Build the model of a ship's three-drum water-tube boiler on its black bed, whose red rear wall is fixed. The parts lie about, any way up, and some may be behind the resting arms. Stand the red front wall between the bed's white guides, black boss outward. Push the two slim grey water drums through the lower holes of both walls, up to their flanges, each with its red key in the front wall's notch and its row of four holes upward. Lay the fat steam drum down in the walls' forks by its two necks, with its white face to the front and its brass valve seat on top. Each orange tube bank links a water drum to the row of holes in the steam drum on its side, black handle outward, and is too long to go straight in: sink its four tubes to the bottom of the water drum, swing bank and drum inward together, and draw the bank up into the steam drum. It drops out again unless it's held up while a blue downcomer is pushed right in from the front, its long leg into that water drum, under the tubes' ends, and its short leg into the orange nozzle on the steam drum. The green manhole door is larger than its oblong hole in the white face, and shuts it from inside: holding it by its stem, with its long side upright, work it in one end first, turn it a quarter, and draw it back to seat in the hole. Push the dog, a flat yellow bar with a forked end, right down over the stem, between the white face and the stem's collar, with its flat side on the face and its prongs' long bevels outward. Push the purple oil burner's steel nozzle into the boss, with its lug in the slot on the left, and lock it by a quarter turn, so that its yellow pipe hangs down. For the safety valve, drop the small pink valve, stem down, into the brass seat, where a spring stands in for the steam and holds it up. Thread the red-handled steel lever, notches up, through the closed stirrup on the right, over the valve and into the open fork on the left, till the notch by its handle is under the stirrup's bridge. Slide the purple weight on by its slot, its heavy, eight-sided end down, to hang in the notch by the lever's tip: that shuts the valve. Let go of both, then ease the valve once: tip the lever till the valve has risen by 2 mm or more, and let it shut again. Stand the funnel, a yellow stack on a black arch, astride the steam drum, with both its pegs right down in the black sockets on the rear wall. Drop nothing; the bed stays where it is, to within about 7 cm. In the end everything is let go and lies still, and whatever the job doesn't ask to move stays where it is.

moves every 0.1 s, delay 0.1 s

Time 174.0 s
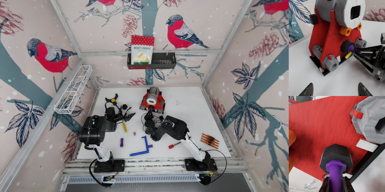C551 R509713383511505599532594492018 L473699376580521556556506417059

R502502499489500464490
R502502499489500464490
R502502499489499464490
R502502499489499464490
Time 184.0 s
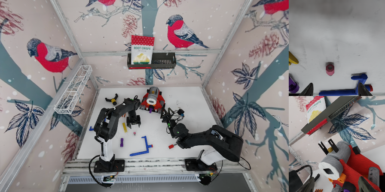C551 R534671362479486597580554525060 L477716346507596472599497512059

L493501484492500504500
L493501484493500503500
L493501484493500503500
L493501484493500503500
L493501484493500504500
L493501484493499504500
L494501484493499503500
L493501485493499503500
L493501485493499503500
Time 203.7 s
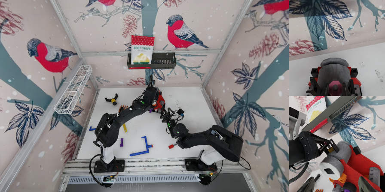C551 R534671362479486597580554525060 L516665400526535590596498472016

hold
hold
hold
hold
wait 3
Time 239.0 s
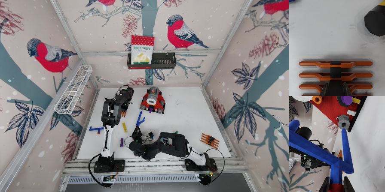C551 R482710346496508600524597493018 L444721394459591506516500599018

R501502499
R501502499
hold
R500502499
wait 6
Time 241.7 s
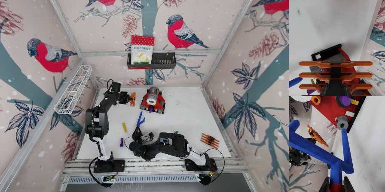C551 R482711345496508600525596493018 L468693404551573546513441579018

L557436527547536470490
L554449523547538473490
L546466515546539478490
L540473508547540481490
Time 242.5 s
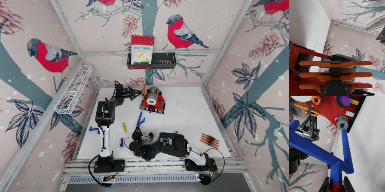C551 R482711345496508600525596493018 L490688416596512526506403524018

L505494491522511497490
L503496493516507498490
L502493494513505498490
L502490495511504499490
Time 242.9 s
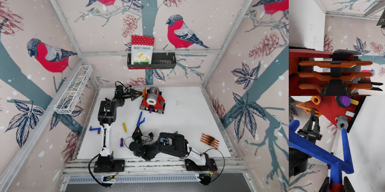C551 R482711345496508600525596493018 L491691415598506518504401509018

L502489495509504499490
L502490496508503499490
L502490496507503499490
L502491496507503499490
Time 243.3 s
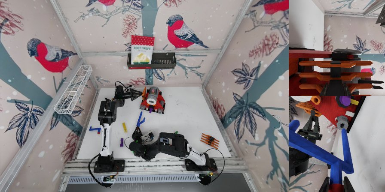C551 R482711345496508600525596493018 L491690414598505518504400507018

L502491496507503499490
L502492496507503499490
L501492496506503499490
L501492496506503499490
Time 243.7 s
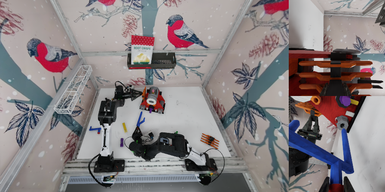C551 R482711345496508600525596493018 L492690414598504518503400506018

L501492496506503499490
L501493496506503499490
L501493496506503500490
L501493496506503500490
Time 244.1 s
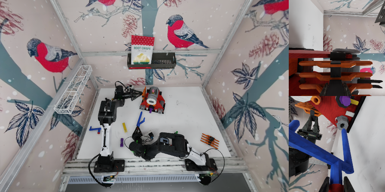C551 R482711345496508600525596493018 L492690414598504517503400506017

L501493496506503500490
L501492496506503499490
L501492497506502499490
L501492497506502499490
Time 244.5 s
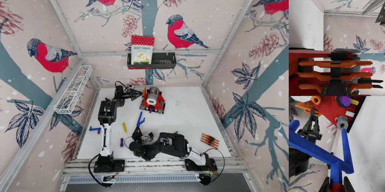C551 R482711345496508600525596493018 L492690414598504517503400506018

L501492497506502500490
L501493497506502500490
L501493497506502500490
L501492497506502499490
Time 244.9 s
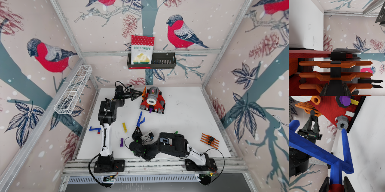C551 R482711345496508600525596493018 L492690414598504517503400506018

L501492497506502499490
L501492497506502499490
L501493497506502500490
L501493497506502500490
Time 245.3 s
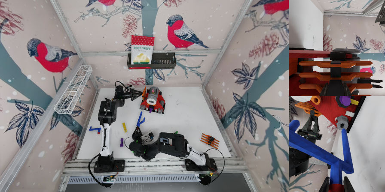C551 R482711345496508600525596493018 L492690414598504517503400506017

L501493497506502500490
L501493497505502499490
L501493497505502499490
L501498497506502499490
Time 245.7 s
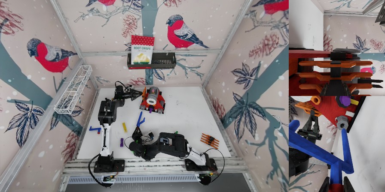C551 R482711345496508600525596493018 L492690414598504517503400506017

L501503497506503500490
L501508497506503500490
L501510496506503500490
L500509496507503500490
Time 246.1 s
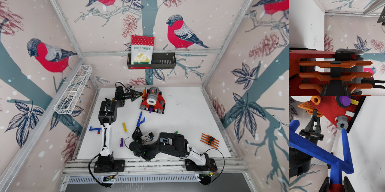C551 R482711345496508600525596493018 L492693414598505517503400507017

L500508496508503499490
L500506496509503499490
L500506496508503499490
L500500496507503499490
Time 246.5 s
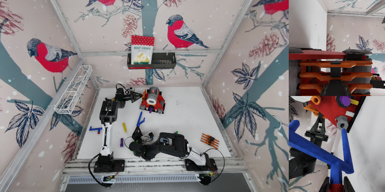C551 R482711345496508600525596493018 L491698414599504517503400507017

L500495496507502500490
L500493497507502500490
L500493497507502500490
L500493497507502500490
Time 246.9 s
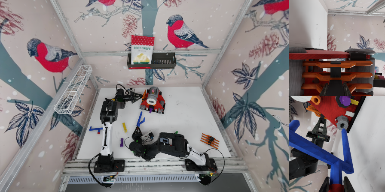C551 R482711345496508600525596493018 L491699414599504516503400506017

L500493497506502499490
L500493497506502499490
L500493497506502499490
L500493497506502500490
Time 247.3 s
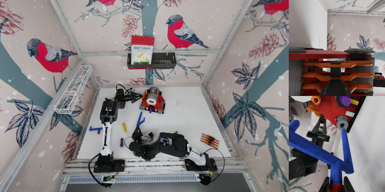C551 R482711345496508600525596493018 L491699414599504516503400505017

L500494497506502500490
L500494497506502500490
L500493497506502500490
L500493497506502500490
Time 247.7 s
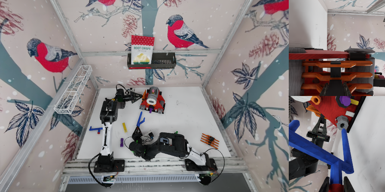C551 R482710345496508600525596493018 L491699414599504516503400505017

L500493497506502500490
L500493497506502499490
L500493497505502499490
L500493497505502499490
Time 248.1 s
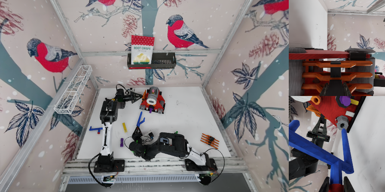C551 R482710345496508600525596493018 L491699414599504516504400505017

L500493497505502500490
L500493497506502500490
L500493497506502500490
L500493497506502499490
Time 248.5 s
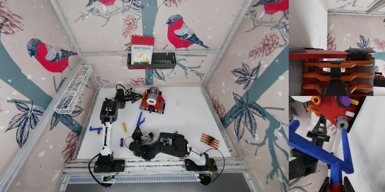C551 R482710345496508600525596493018 L491699414599504516503400505017

L500493497506502499490
L500493497506502499490
L500493497506502500490
L500494497505502500490
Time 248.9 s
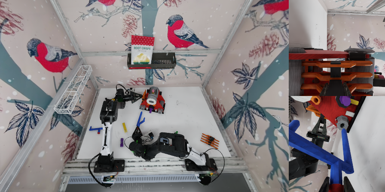C551 R482710345496508600525596493018 L491699414599504516503400505017

L500494497505502500490
L500493497505502500490
L500493497506502500490
L500493497506502499490
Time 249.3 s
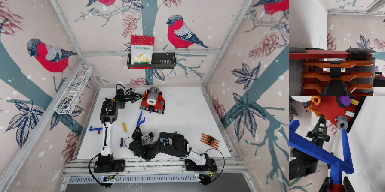C551 R482710345496508600525596493018 L491699414599504516503400505017

L500492497506502499490
L500492497506502499490
L500493497506502500490
L500493497506502500490
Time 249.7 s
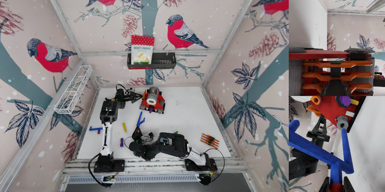C551 R482710345496508600525596493018 L491699414599504516503400505017

L500493497506502500490
L500493497505502499490
L500493497505502499490
L500493497505502499490
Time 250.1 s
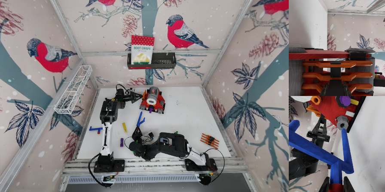C551 R482710345496508600525596493018 L491699414599504516503400505017

L500493497506502500490
L500493497506502500490
L501493497506502500490
L500493497506502500490
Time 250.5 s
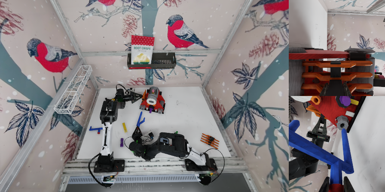C551 R482710345496508600525596493018 L491699414599504516503400505017

L500493497506502500490
L500493497506502499490
L500493497505502499490
L500492497505502499490
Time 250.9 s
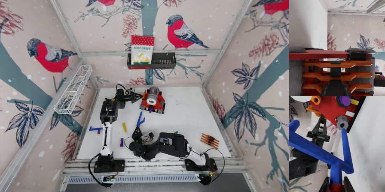C551 R482710345496508600525596493018 L491699414599504516503400505017

L500493497506502500490
L500493497506502500490
L500493497506502500490
L500493497505502499490
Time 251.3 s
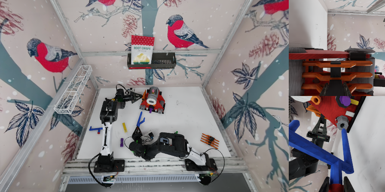C551 R482710345496508600525596493018 L491699414599504516503400505017

L501491496507502499490
L501489495509502499490
L501488494510503499490
L501487494510503499490
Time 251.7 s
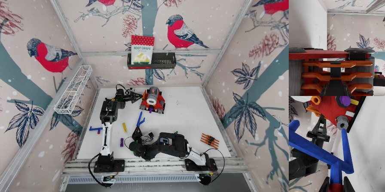C551 R482710345496508600525596493018 L491699414599504516503400504017

L501487495509503499490
L501488495508503499490
L501489495507503499490
L501490495507503499490
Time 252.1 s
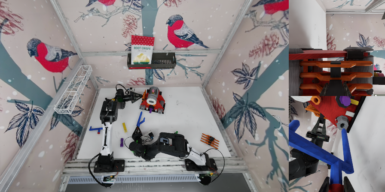C551 R482710345496508600525596493018 L491698414599503516503400501017

L501490495507502500490
L500491495507502500490
L501491496506502500490
L501490496506502500490
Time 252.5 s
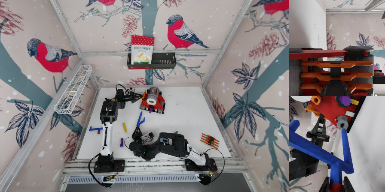C551 R482710345496508600525596493018 L491699413599503515503400501017

L501489497507502500490
L501489497507502500490
L501489497507502499490
L501488497507502499490
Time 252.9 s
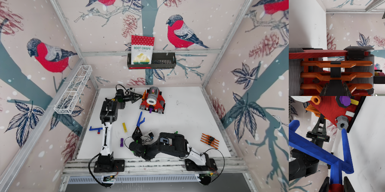C551 R482710345496508600525596493018 L491699413599503515503400501017

L501488497507502499490
L501489497506502500490
L501490497506502500490
L501490497506502500490
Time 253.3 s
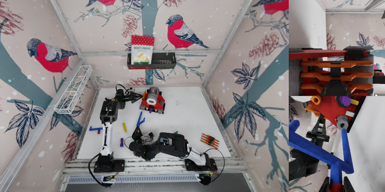C551 R482710345496508600525596493018 L491699413599503515503400501017

L501489497507502500490
L501489497507502499490
L501489497507502499490
L501489497507502499490
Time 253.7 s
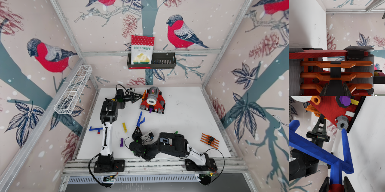C551 R482710345496508600525596493018 L491699413599503515503400501017

L501489497507502500490
L501490497506502500490
L501490496506502500490
L501489497506502500490
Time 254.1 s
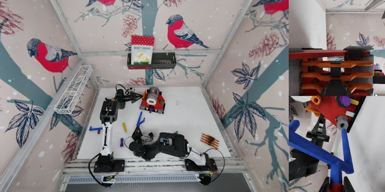C551 R482710345496508600525596493018 L491699413599503515503400501017

L501489497507502500490
L501489497507502500490
L501489497507502499490
L501488497507502499490
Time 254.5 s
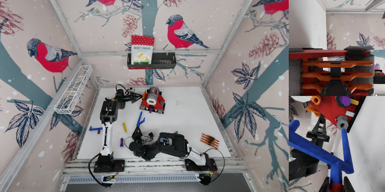C551 R482710345496508600525596493018 L491699413599503515503400501017

L501491497507502499490
L500495497506502499490
L500497497506502500490
L500500497506502500490
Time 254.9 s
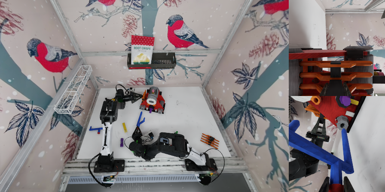C551 R482710345496508600525596493018 L491699413599503515503400500017

L500501497506502500490
L500502497506502499490
L500503497506502499490
L500503497506502499490
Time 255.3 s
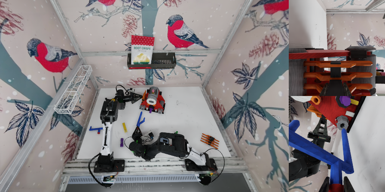C551 R482710345496508600525596493018 L491701413599503516503400501017

L500499497506502500490
L501498497507503500490
L500499497507502499490
L500499497506502499490
